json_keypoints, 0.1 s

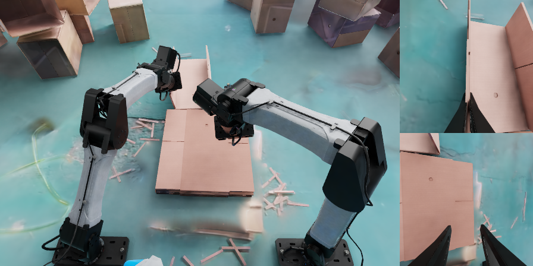R 307 -101 175, 41 -22 -88, -2 -97 23, 52. L 605 126 82, 64 -7 -77, 7 -99 15, 5. Camera -118 2 755, 58 1 -81, 1 -100 0
{"right": {"points": [257.0, -75.0, 281.0, 307.5, -66.3, 166.7, 305.8, -136.2, 183.2]}, "left": {"points": [528.2, 134.1, 174.3, 605.6, 113.2, 84.2, 603.8, 138.2, 80.3]}}

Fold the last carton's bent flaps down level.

{"right": {"points": [257.0, -75.0, 281.0, 307.5, -66.0, 166.6, 305.8, -136.5, 183.2]}, "left": {"points": [487.7, 123.4, 222.8, 576.1, 102.2, 143.8, 574.9, 121.7, 139.7]}}
